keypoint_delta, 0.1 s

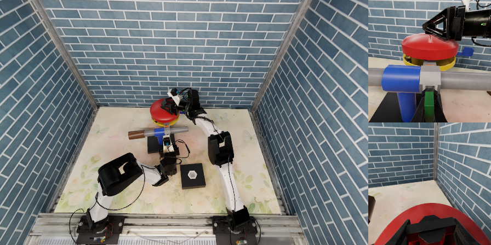R -102 681 684, -96 10 26, 26 -2 97, 54. L -75 765 492, -14 1 99, 99 -7 14, 9. Camera 899, 1 78 63, 100 -2 0

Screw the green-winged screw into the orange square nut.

R499499499504500510498499488 L502501504487511499508489502
